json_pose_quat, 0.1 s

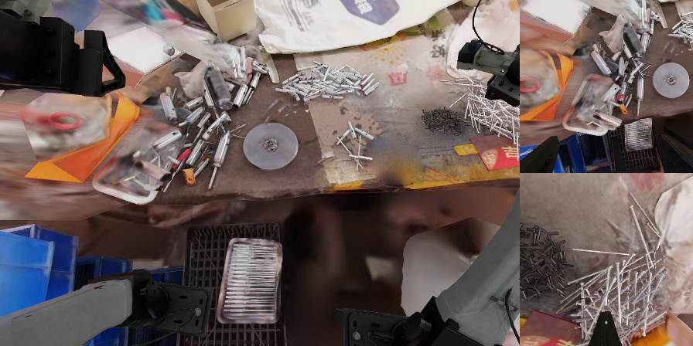R 503 -431 65, 25 -10 -96, 80 -54 27, 2. L 276 274 301, 48 0 -88, -1 -100 -1, 92. Camera 53 1 545, 40 10 -91, 12 -99 -6
{"right": {"position": [0.503, -0.431, 0.065], "rotation": [0.107, 0.874, 0.466, 0.088], "gripper": 0.002}, "left": {"position": [0.276, 0.274, 0.301], "rotation": [0.001, -0.969, 0.006, -0.246], "gripper": 0.092}}

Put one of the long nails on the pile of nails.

{"right": {"position": [0.504, -0.452, 0.032], "rotation": [0.113, 0.806, 0.577, 0.061], "gripper": 0.000}}
